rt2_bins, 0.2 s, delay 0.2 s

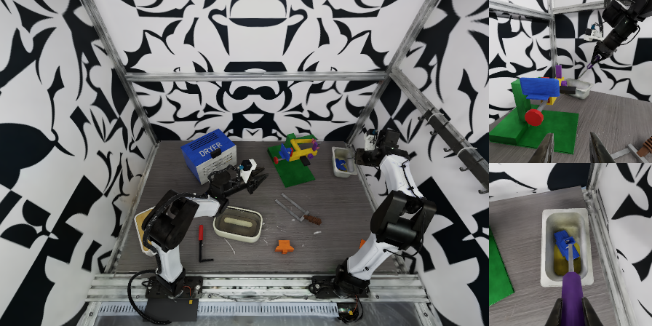R 466 -463 195, 62 -11 -78, -17 -98 0, 20. L 375 -29 212, 44 -90 6, -90 -44 0, 34. Camera -115 53 894, 62 -1 -78, 0 -100 0

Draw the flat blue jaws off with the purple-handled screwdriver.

0 128 128 128 128 128 128 255 128 128 128 128 128 128 164
